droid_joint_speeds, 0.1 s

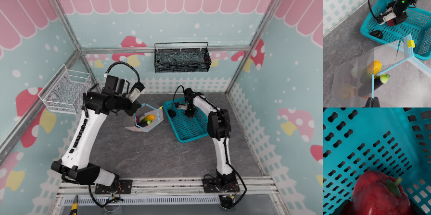R joints 16 133 114 -58 9 -54, 491 -193 45, 25 -10 -96, 90 -34 27, 65. L joints -20 84 110 -75 17 23, 303 143 359, 48 -49 -73, -74 -67 -4, 1. Camera -132 34 876, 63 -1 -77, -1 -100 0

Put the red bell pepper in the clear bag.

[0.03, -0.03, 0.76, -1.16, -0.02, 0.04, 0.41, 0.00, 0.00, 0.00, 0.00, 0.00, 0.00, 1.00]
